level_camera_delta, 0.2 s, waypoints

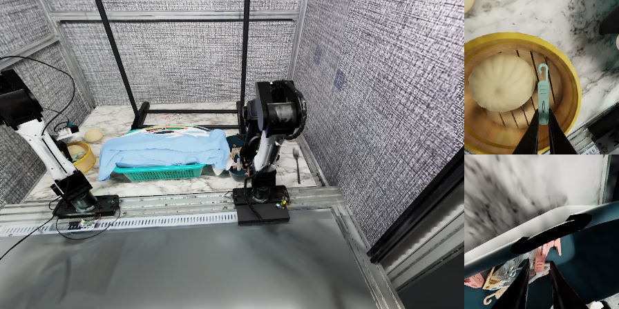R 64 634 661, -15 99 -9, -31 -13 -94, 30. L -659 603 652, 24 96 14, 86 -14 -49, 12. Camera 669, 0 66 75, 100 0 0

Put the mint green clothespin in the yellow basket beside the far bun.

R500500499500501499480 L500500501500500500514
